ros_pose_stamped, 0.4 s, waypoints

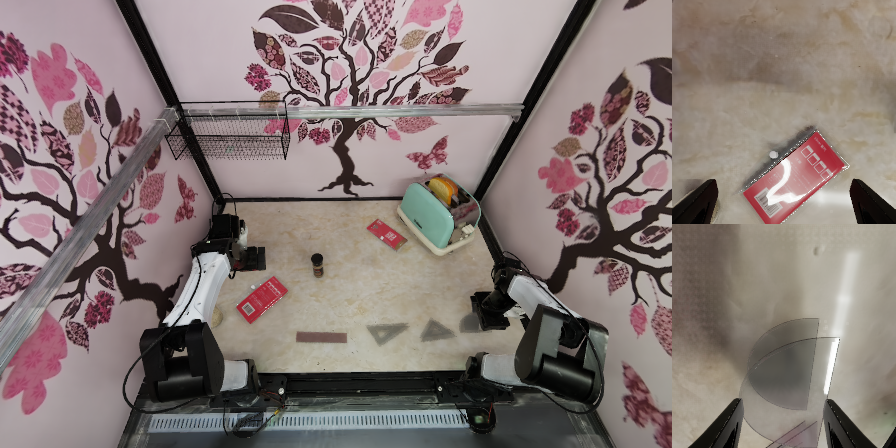R 177 -381 47, 1 1 -100, -100 0 -1, 55. L 327 337 164, 45 3 -89, 8 -100 0, 92. Camera -129 64 881, 64 -1 -76, -2 -100 -1
right_pose: {position: {x: 0.1773, y: -0.3810, z: 0.0473}, orientation: {x: -0.707, y: 0.707, z: 0.003, w: 0.007}}
right_gripper: {position: 0.0554}
left_pose: {position: {x: 0.3272, y: 0.3374, z: 0.1641}, orientation: {x: -0.972, y: -0.039, z: -0.234, w: 0.008}}
left_gripper: {position: 0.0920}

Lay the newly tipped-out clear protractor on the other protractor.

right_pose: {position: {x: 0.1761, y: -0.3834, z: 0.0250}, orientation: {x: -0.707, y: 0.708, z: 0.003, w: -0.001}}
right_gripper: {position: 0.0512}
left_pose: {position: {x: 0.3273, y: 0.3373, z: 0.1644}, orientation: {x: -0.971, y: -0.039, z: -0.234, w: 0.008}}
